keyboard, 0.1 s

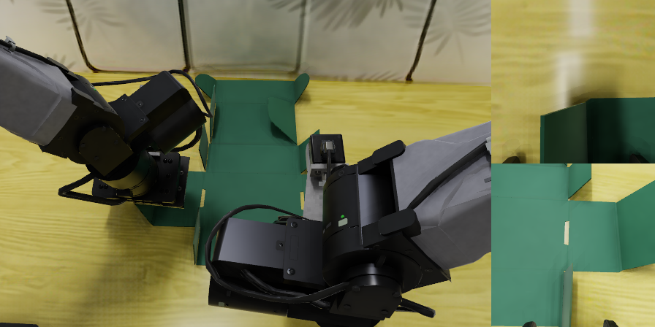R 83 432 279, 5 68 73, 100 -6 -2, 43. L -135 497 400, 0 88 48, 100 4 -6, 71. Camera 514, 0 75 67, 100 0 0

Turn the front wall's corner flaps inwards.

R> a1 f6 i3 x4
